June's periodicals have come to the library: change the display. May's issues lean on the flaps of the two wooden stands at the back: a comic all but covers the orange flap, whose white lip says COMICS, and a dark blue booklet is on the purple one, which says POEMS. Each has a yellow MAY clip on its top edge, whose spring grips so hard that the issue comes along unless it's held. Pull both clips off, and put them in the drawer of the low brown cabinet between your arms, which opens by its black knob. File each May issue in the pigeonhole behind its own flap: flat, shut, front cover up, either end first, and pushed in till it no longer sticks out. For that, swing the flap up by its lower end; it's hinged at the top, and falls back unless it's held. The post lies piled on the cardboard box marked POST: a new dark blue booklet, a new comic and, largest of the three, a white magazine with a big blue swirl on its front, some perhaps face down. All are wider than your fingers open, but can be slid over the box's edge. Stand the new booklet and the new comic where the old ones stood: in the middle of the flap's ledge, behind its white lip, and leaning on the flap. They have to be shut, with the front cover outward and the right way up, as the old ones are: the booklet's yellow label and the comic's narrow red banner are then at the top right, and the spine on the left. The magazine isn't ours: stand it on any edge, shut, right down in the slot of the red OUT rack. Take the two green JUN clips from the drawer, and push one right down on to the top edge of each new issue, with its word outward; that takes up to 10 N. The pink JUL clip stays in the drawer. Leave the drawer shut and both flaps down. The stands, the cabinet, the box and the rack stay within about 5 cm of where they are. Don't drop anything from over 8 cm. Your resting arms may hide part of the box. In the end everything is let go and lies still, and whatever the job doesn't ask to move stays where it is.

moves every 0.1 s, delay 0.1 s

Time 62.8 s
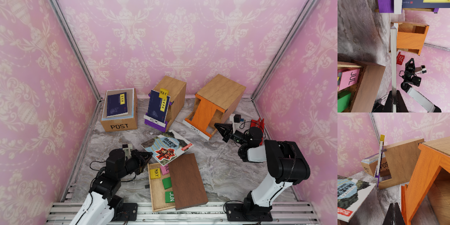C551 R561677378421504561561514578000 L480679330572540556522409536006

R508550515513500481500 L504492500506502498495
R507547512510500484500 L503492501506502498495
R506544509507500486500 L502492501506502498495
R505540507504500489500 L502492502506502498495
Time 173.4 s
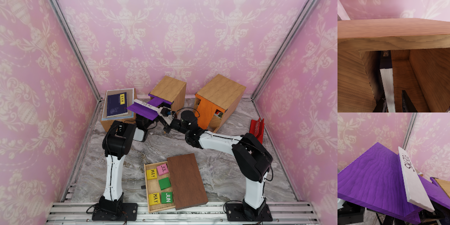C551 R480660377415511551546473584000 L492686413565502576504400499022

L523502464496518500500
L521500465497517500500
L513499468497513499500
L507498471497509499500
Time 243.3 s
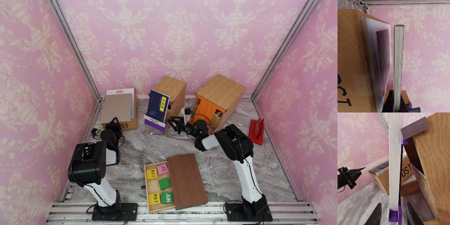C551 R500685393413497550545538581032 L424682388492511599500401511007

L503468503510501501494
L503464503512501502494
L503462504513502502494
L503461504513502502494
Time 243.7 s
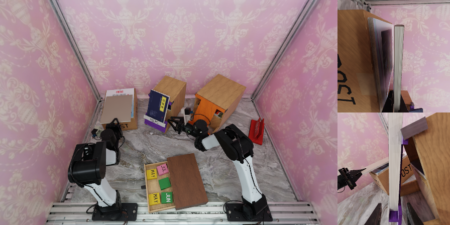C551 R500685393413497550545538581032 L424684388492514599499401514007

L503461504513502502494
L503461504513502502494
L503461504513502502494
L503460504514501502494
L503460504514501502494
L503460504514502502494
L503460504514502502494
L503460504514502502494
L503460504514501502494
L503460504514502502494
L503460504514502502494
L503460504514502502494
L503460504514501502494
L503460504514501502494
L503461504513501502494
L502461503513501502494
L502462503513501502494
L502464504512501502494
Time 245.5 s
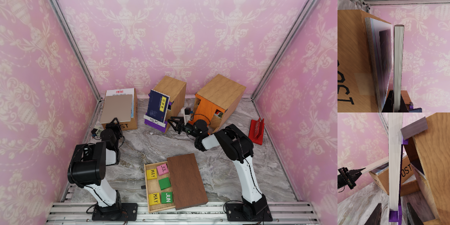C551 R500685393413497550545538581032 L424683387492512599500401512007

L502466504512501502494
L502466504512501502494
L502467503512501502494
L502467503512501502494
R510493501507502497500 L502461503512501502494
R520486503514504494500 L502455503512501502494
R523477498521505491505 L502442503512501502494
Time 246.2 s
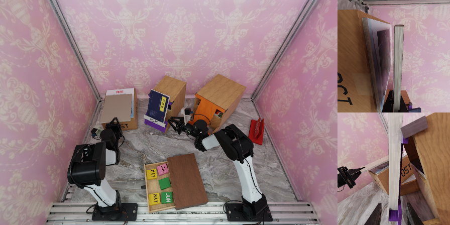C551 R502686393414498551547536581032 L424682387492511599500401511007

R521464494526505490505 L502432503511501501494
R512461487526503490505 L506429501507502501494
R506465483524502490500 L510433498503503500494
R504473482521501490500 L513441496499503500494
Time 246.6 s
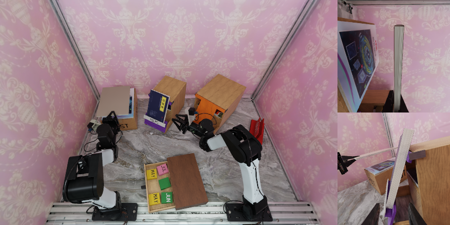C551 R507676390416494553552513584038 L424663387492505600501400505007

R502485487515501492500 L512462497497503499494
R502488486514500492500 L515468495495504499494
R500488482514499491500 L517468491493504499494
R500485477515499490500 L520456487494504499494
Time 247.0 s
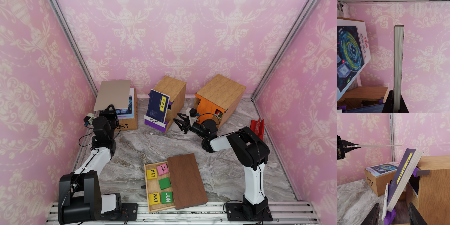C551 R509671385416493553553498585038 L428655386494513599500401513007

R498484481513499492500 L517454488499504499494
R497486480513498491505 L516453484500504499494
R498491479513498490505 L516460481497504499494
R498493475513498489500 L520458477495505498494
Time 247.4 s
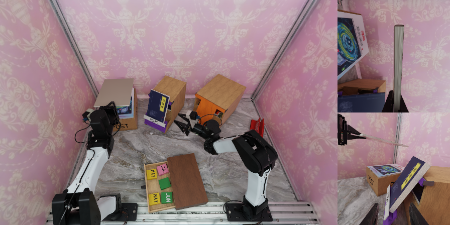C551 R509666379414493551552483584042 L432644382498518598500402518007

R498493480511498491500 L518460480498504498494
R497493480511497491500 L517460475499504498494
R498495479512497490500 L518465471497504498494
R498497475513497489500 L520464467496505498494
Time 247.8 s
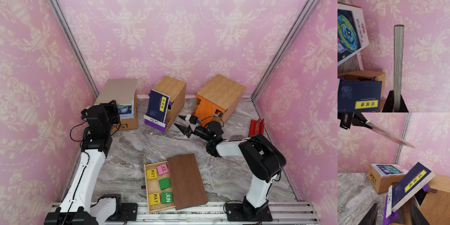C551 R509663372413494549548470582042 L438636375503525597500403525007

R497497479511497491500 L516465472499504498494
R497497480511497491500 L516469469497505499494
R498498479512497490500 L518477465494506499494
R498498476513497488500 L522479460492507499494
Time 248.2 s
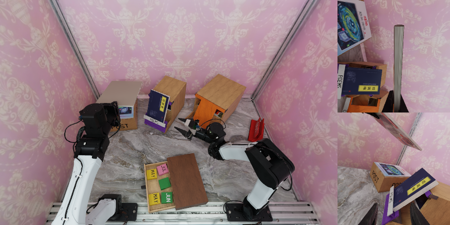C551 R508661365411496545543457580042 L443629366509531595501405531007

R498498480510497491500 L518481466495506499494
R495499479512496490500 L518489466492507500494
R493502476514496487500 L519498465487508501494
R493504477512496488500 L518500471488507501494
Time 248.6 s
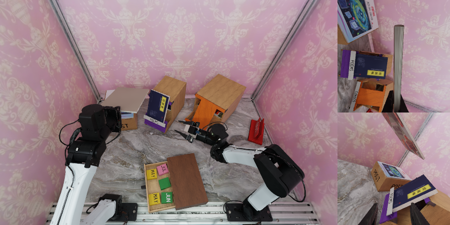C551 R507658358409498542536444575042 L450627356516542589505409542007

R480502486511496490500 L520506474487508502494
R468504496509498491500 L521514478484508503494
R469506502506498493500 L517512484487506502494
R481505506504501495500 L518515489486506503494
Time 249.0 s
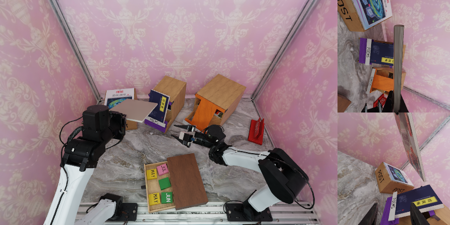C551 R498657352407501535526434570042 L457632349524557579513418555007

R494506508502503497500 L518516493487506503494
R498505507501503498500 L518513496489505503494
R498504507501502498500 L515512500491504503494
R498504507 L512509501493502502494
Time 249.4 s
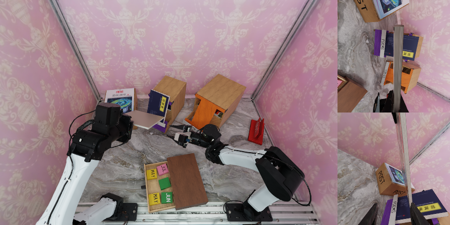C551 R497658352407502536526432569042 L463640347526570566522429567007

R498504506 L510505503496501502494
R498503506 L508502504497500501494
R498503506 L507499504499500501494
R498503506 L505497504499500500494
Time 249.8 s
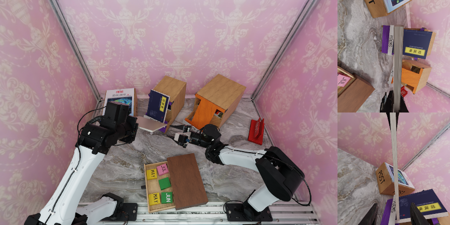C551 R497658352407502536525432569042 L466644348526576560526435571007

R498502506 L506497503
R497502505 L506497503500500500494
R497502505 L507498503499500500494
R497502506 L505498504
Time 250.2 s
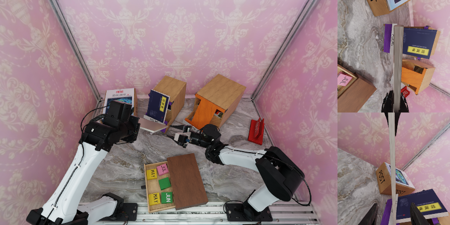C551 R497658352407502536525432569042 L468646348526578557528437573007

R498502506 L503495503
R498502506 L501492501
R497502506 L501491501
R497502506 L501491501503499499494
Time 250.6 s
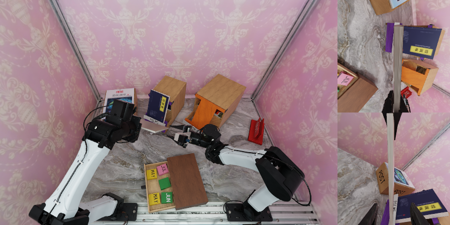C551 R497658352407502536525432569042 L468647349526579556528439574007

R497502506 L501490501503499499494
R498502506 L501490501503499499494
R498502506 L501491501503499499494
R498502505 L501490501503499499494
R498501504 L501491501503499499494
R498501504 L501491501503499499494
R498501505 L501491501503499499494
R498501505 L501491501503499499494
R498501505 L501490501503499499494
R498501504 L501491501503499499494
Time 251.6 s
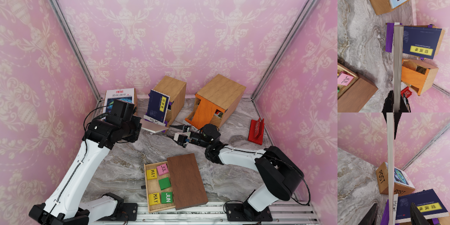C551 R497658353407502536525432569042 L468647349526579556528438574007

R499501504 L500492501
R499501504 L500495501
R499501503 L500495501
R499501503 L500495501
R499501503 L500495501
R499501503 L500495501
R499501503 L500495501
R499501503 L500496500
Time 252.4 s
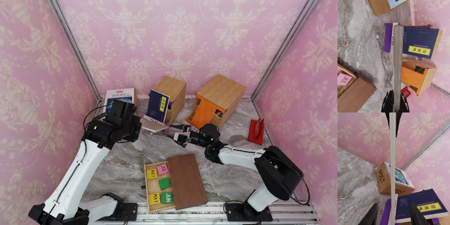C551 R497658353407503537525432569042 L468646349525578557527438573007

R500501502 L500497500
hold
L500498500
R490500505 L500498500
R482501508499501500500 L500498500
R479501510
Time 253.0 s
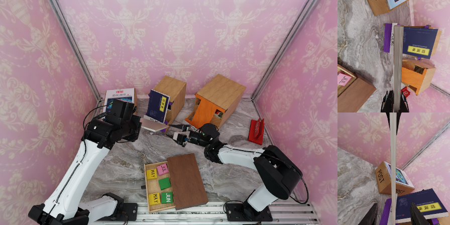C551 R495658355407502537526431568042 L468646349525578557527437573007

R484502504
R487502503
R488501504
R487501504499501500500
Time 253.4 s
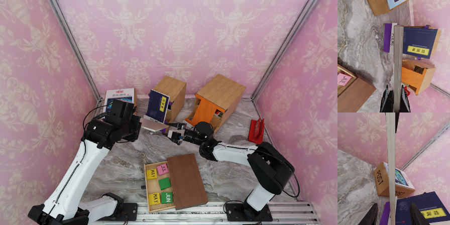C551 R490659357407503538526432568042 L468645349526578558527437573007

R488502503
R490502502
R491501502
R490501502
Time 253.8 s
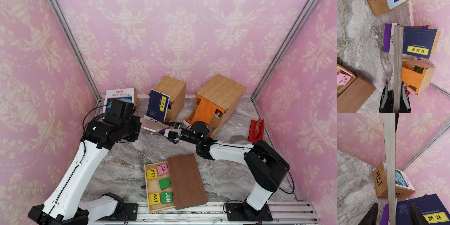C551 R487659358408503538526432568042 L468645349526578558527437573007

R491501501
R493501501499501500460
R496502500499501500460
R497502500499500500480
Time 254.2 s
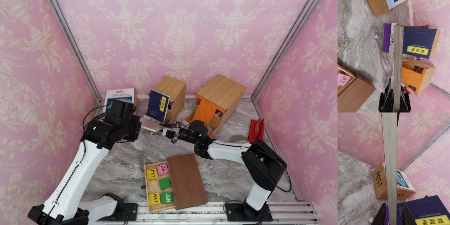C551 R485659359408503539526431568007 L468645349526577558527437573007

R498501500499500500494
R498501500499500501494
R498501500499500501494
R498501500
R498501500
R498501499
R498501500
hold
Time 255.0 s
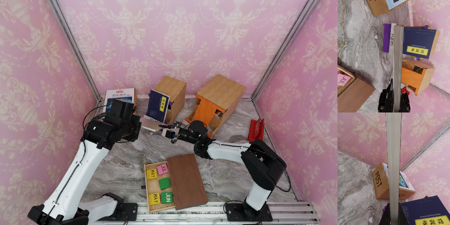C551 R485659359408503539526431568007 L468645349525577558527437573006

hold
L501500500499500500522
L501500500499500500522
L501501499499500500516
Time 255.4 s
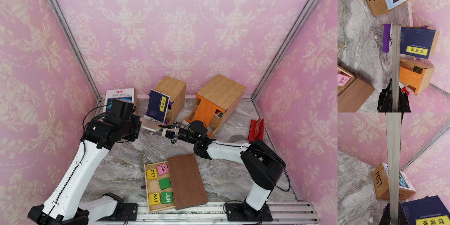C551 R485661359408505539526433569007 L468643350526576560526435571027

R500493498 L500508497497500501500
R500492497 L500509497497500501500
R500492497 L500509497496500501500
R499492497 L496498488496500501513
